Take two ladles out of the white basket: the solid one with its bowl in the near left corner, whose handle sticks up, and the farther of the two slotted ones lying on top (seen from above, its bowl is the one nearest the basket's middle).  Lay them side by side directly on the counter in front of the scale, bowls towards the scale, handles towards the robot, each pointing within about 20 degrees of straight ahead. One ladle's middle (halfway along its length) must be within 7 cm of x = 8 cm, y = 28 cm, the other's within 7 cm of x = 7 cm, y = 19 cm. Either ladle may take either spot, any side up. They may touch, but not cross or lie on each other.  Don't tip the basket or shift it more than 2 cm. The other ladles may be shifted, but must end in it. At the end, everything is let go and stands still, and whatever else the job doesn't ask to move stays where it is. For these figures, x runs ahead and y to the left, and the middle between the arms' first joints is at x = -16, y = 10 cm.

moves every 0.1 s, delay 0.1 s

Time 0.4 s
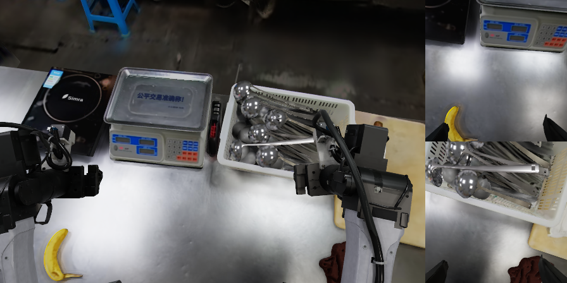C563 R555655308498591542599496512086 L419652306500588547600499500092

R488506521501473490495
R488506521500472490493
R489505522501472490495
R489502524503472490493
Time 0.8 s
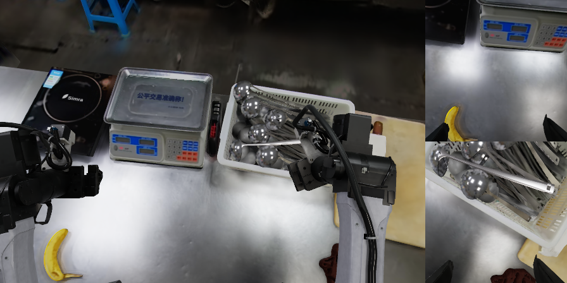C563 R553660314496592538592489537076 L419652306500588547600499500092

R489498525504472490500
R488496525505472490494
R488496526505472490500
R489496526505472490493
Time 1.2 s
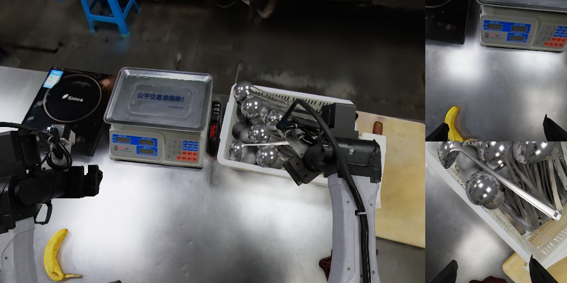C563 R550664320494593535578483560068 L419652306500588547600499500092

R489496526505472490495
R489497526504472490494
R489497526504472490500
R489498526504472490493
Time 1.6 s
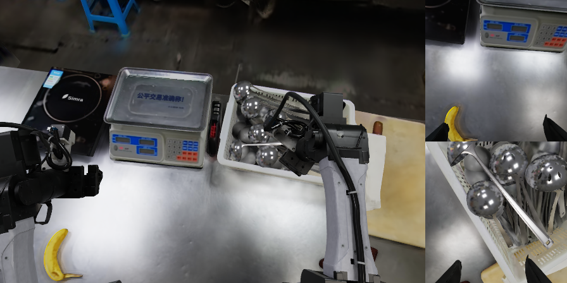C563 R547666327492594533557477579060 L419652306500588547600499500092

R489499525504472490495
R489499524504472490493
R489499523503473490495
R491496517503479493500
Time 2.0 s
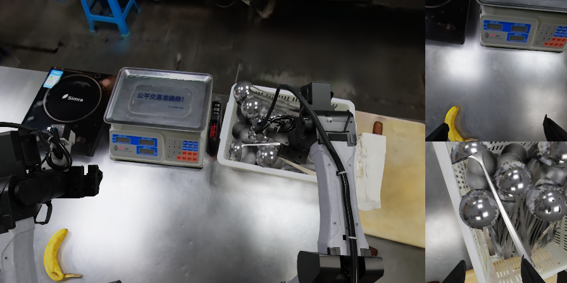C563 R545669334492595531533473591051 L419652306500588547600499500092

R492496515503481494500
R493495514503483494500
R492496515503484495500
R492497513502486496500
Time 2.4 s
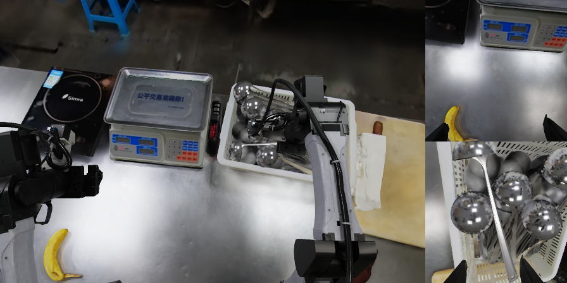C563 R543670338493595529514472595050 L419652306500588547600499500092

R493496511502487496492
R493496511503488496492
R492496511503488496500
R493496511502488496500
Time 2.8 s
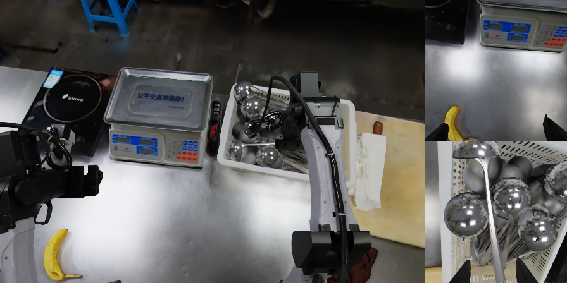C563 R542671341493596528502472596042 L419652306500588547600499500092

R494495509502491497500
R495495507502494499500
R495494505503496500500
R495493504503497500500
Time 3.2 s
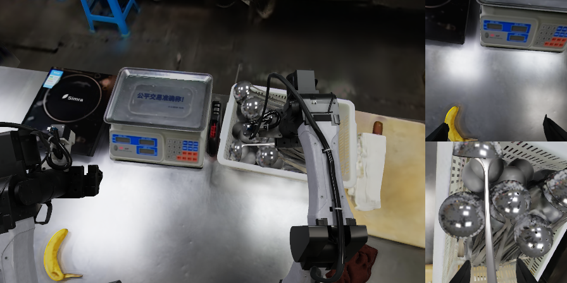C563 R542672342494596528495472596042 L419652306500588547600499500092

R495494503502498500500
R495494503
R496494503
R496494503
R496494503
R496494503
R496494503
R496494503
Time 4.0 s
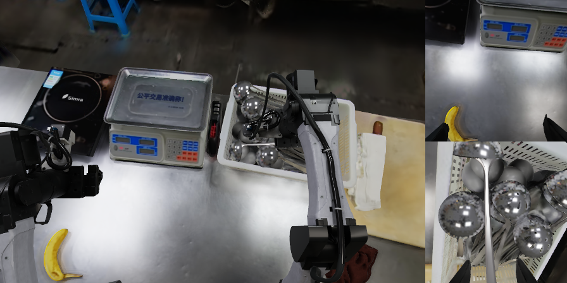C563 R542672342494596528494472596042 L419652306500588547600499500092

R497496502
R498499502
hold
hold
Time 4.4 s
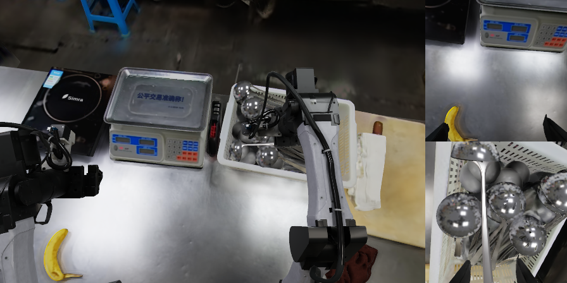C563 R541670343493595529493470595042 L419652306500588547600499500092

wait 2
R506507501497500500500
R514515502495500499500
R522523503493500498500
R528527503491501498500
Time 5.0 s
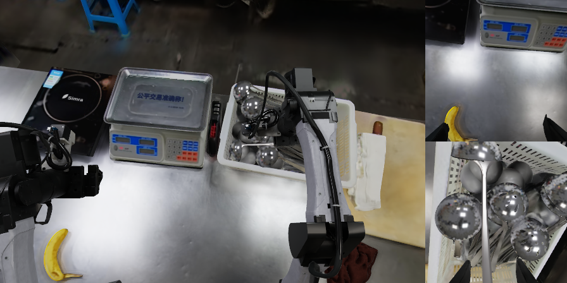C563 R542673344493596526492473596042 L419652306500588547600499500092

R532528503491501497500
R531528504491501497500
R525528503492501496500
R519530503492501496500
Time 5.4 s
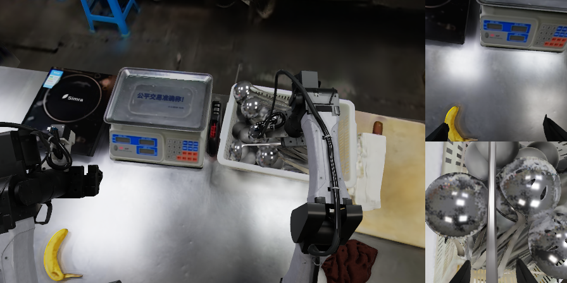C563 R549683345496599515492484598042 L419652306500588547600499500092

R513526502494501497500
R511523501495501498500
R509518500497502498500
R508518500498502499500
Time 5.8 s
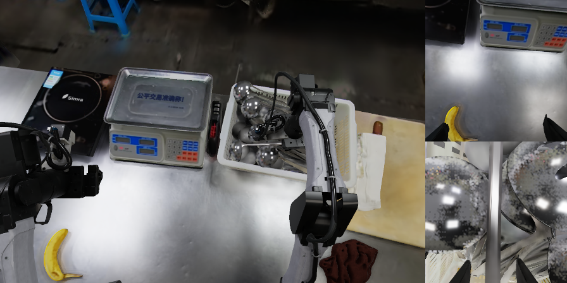C563 R551690346498600509491490599042 L419652306500588547600499500092

R508516497497502499500
R507513496497502499500
R507510496497502499460
R507510496497502500460
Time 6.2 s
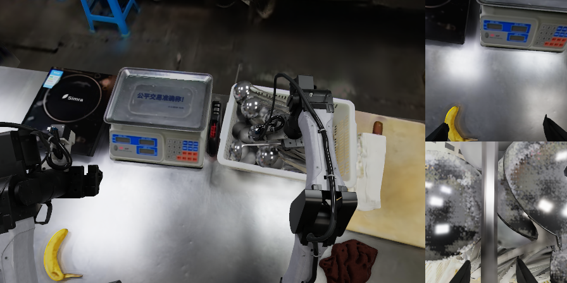C563 R551691346499600510490490599030 L419652306500588547600499500092

R507510496497502500483
R506510496497502500486
R506510496497502500486
R506510496497502500486
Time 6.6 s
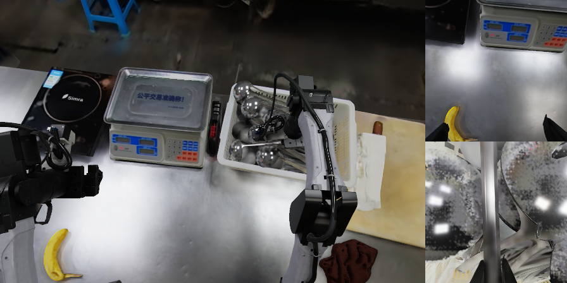C563 R551691346499600510490490599014 L419652306500588547600499500092

R506499496500503501490
R505488496503505501490
R503471492507507503490
R502454488511509504490
R502442482514510505490
R500437477516509505490
R498449478513508505490
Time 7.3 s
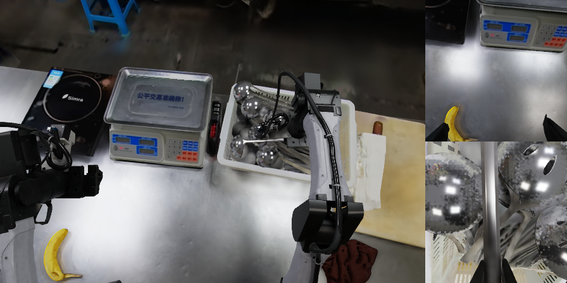C563 R552682344499598518495482598014 L419652306500588547600499500092

R498463481509506505490
R498480487505505505490
R499489490503504505490
R499491492502503504490
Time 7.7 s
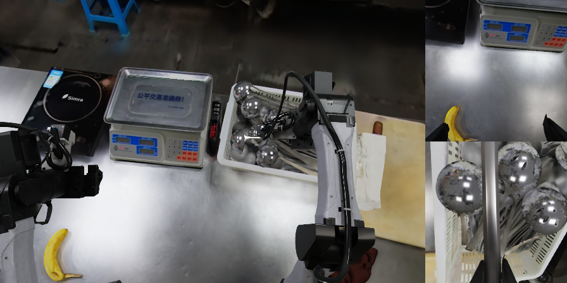C563 R552673341498597526499474597014 L419652306500588547600499500092

R499489493503503504490
R499488494504503504490
R499488493504503504490
R500488494504502503490
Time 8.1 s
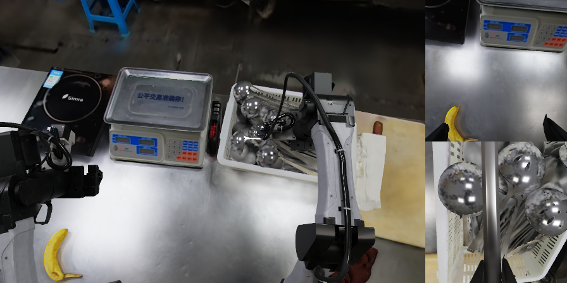C563 R552674340498597525500475597014 L419652306500588547600499500092

R500486494504502503490
R500486495504502503490
R500486495504502503490
R500486495504502503490
R500486495505502503490
R500486495505502503490
R500487495504502503490
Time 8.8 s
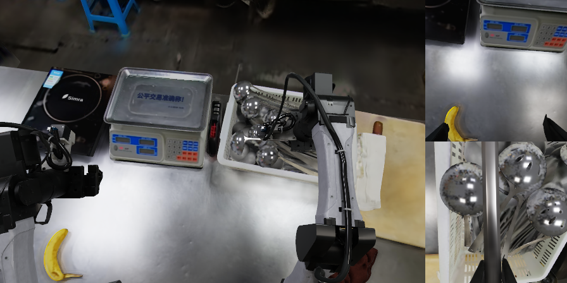C563 R552673340497597525500475597014 L419652306500588547600499500092

R499491497503502503490
R499493498502502502490
R499493498502502502490
R499493498502502502490
R499493498502502502490
R499493498502501502490
R499493498502501502490
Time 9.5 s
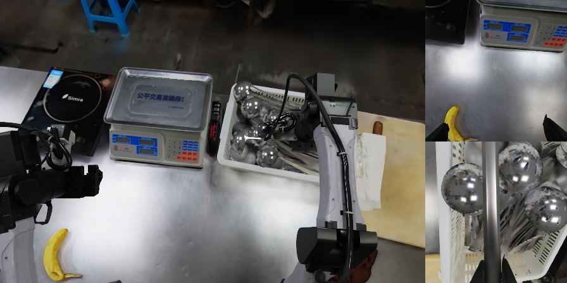C563 R552672339497596526501474597014 L419652306500588547600499500092

R499493498502501502490
R499493498502501502490
R499493498502501502490
R500493498502501502490
R500493498
R500494498
R500495498
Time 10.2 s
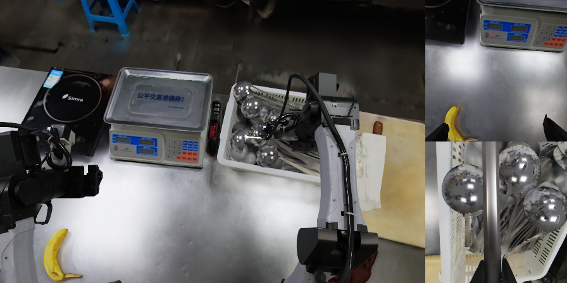C563 R552672339496596527502473596014 L419652306500588547600499500092

R500495498
R500495498
R500496499
R500496499
R489498490501506501490
R478500482501511503490
R469502475501515504490
R463504474501517504490
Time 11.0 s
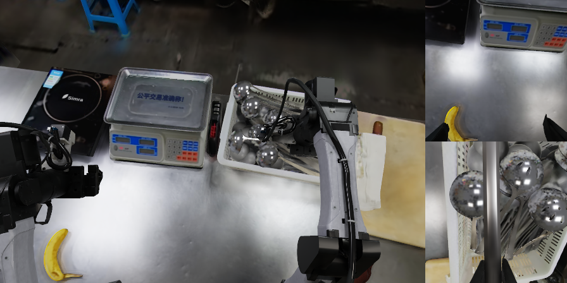C563 R549671335495596528509473596014 L419652306500588547600499500092

R465508475499518503490
R467510476498520503490
R468512477499521503490
R468512477499522503490
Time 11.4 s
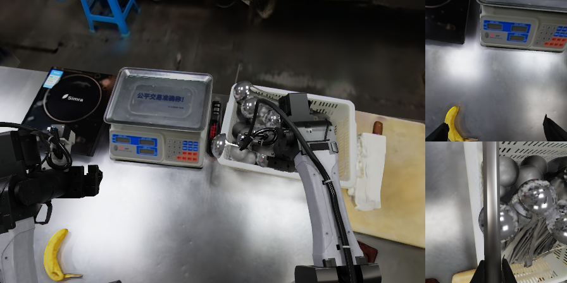C563 R536673327494596528524474594014 L419652306500588547600499500092

R468511477500522503490
R468512478500522503490
R469513479500522503490
R469514480500523503490
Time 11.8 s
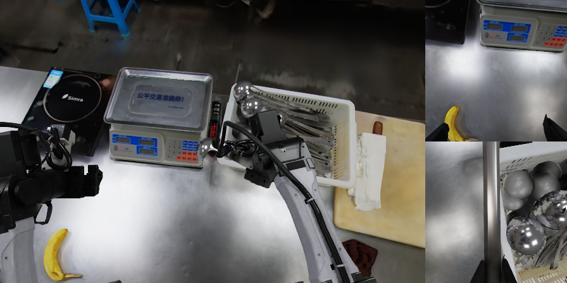C563 R524676319495596528541476588014 L419652306500588547600499500092

R469515481500523503490
R470514482500523503490
R469515482501523503490
R469515483502523503490
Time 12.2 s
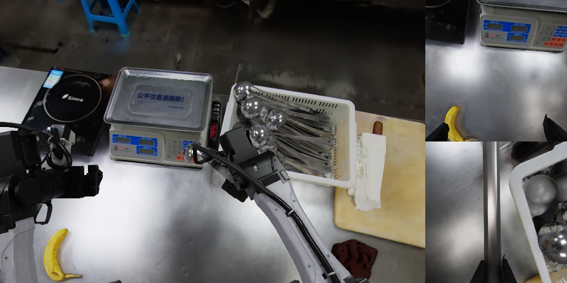C563 R511680311495596527557480580014 L419652306500588547600499500092

R469516484502523502490
R470516485502523502490
R469518486502524502490
R470522487501523502490
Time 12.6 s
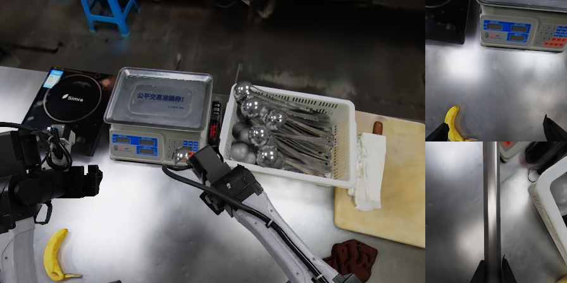C563 R499683305495596528571484568014 L419652306500588547600499500092

R469526488500523501490
R469529488500523500490
R469528489500523500490
R468527489501523501490
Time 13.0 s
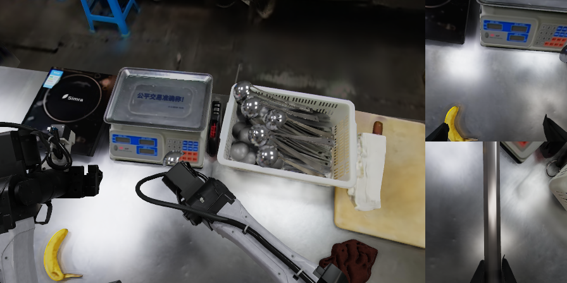C563 R487688299496596527583488554014 L419652306500588547600499500092

R467525489502523501490
R466523490503522501490
R465521492504522502490
R461517494505522504490
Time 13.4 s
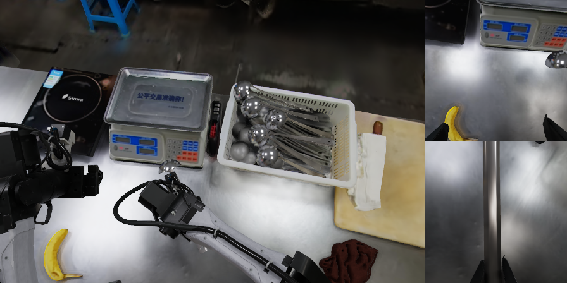C563 R477697292500597524592491538014 L419652306500588547600499500092

R461514495506521504490
R460517494506520504490
R461520495506520503490
R462521495505520503490
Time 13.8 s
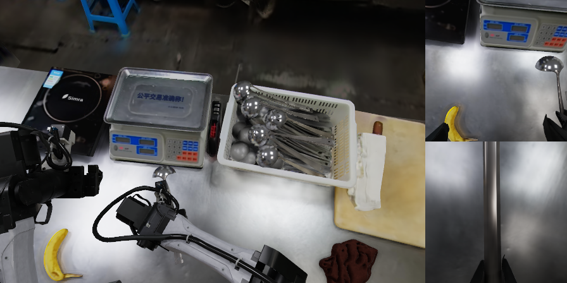C563 R465702287500597524598495520014 L419652306500588547600499500092

R465526497506517502490
R466530500506514502490
R470532501506511501490
R476532503506507500490
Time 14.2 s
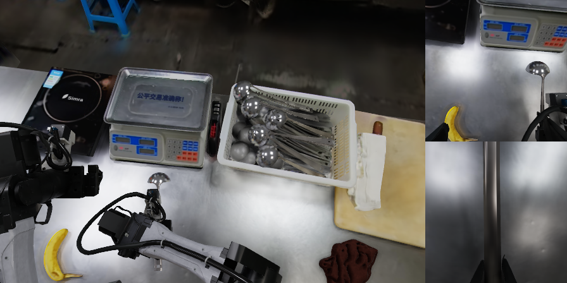C563 R454711284501597524600498505014 L419652306500588547600499500092

R481529505506504499490
R484525506506502498490
R487521506506500498490
R489519505507500498490
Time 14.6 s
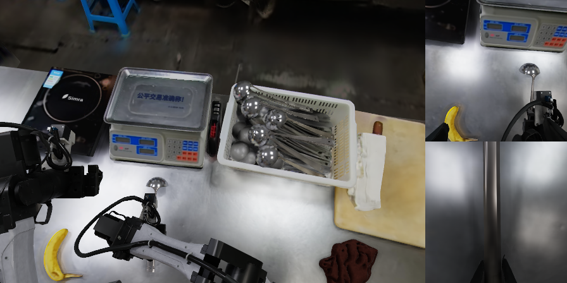C563 R450719284501597523600499499014 L419652306500588547600499500092

R492516505507499498490
R495518504506499497490
R497517503505499496490
R500519501504499495490
